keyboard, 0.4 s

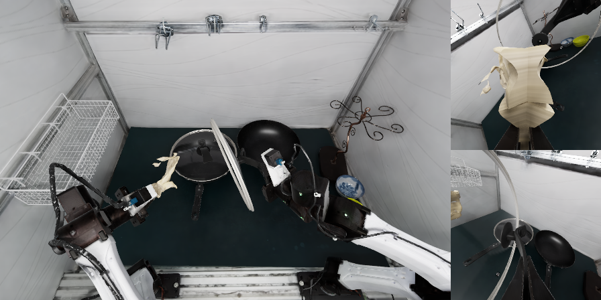R 111 520 371, -49 26 83, 82 -18 54, 5. L -187 542 306, 65 26 71, 53 51 -67, 9. Camera 883, 1 76 65, 100 -1 0

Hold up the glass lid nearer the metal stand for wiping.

R> a18 f5 s9 k7 e1 j14 x5 L> x9
